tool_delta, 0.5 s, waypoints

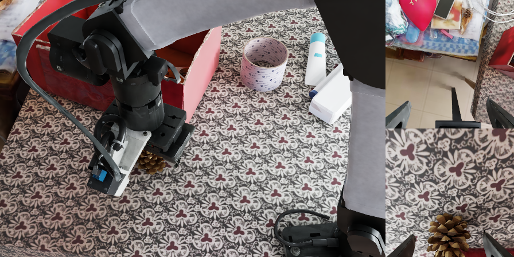R -65 520 325, 2 100 -1, -91 2 42, 78. L -464 254 401, -6 88 47, 100 1 10, 92. Camera 555, 0 82 58, 100 0 0

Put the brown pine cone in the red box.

R500500516500500500501 L500500500500500500500
